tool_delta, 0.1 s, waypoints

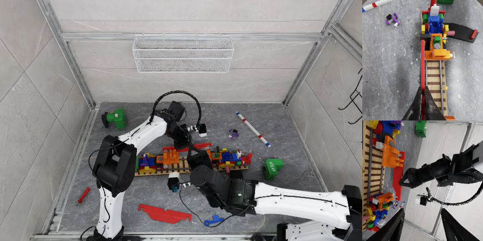R 50 626 357, -30 34 89, -27 -93 26, 64. L 51 765 496, 57 82 5, 7 2 -100, 6. Camera 888, 1 77 64, 100 -1 0

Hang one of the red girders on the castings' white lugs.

R500500500501499501501 L499501498499499499494
